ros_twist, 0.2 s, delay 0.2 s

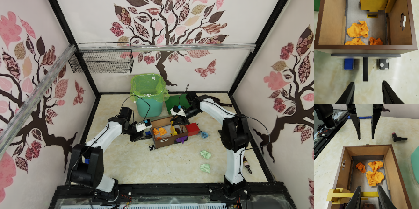R 347 -32 160, -22 83 -52, 97 25 -2, 26. L 293 150 112, 16 -55 -82, -97 -26 -1, 42. Camera -124 62 889, 64 0 -76, -2 -100 -1

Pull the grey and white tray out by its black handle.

right_twist: {linear: {x: -0.002, y: 0.000, z: -0.007}, angular: {x: 0.00, y: 0.00, z: 0.00}}
right_gripper: {position: 0.000}
left_twist: {linear: {x: 0.000, y: 0.000, z: 0.000}, angular: {x: 0.00, y: 0.00, z: 0.00}}
left_gripper: {position: 0.042}
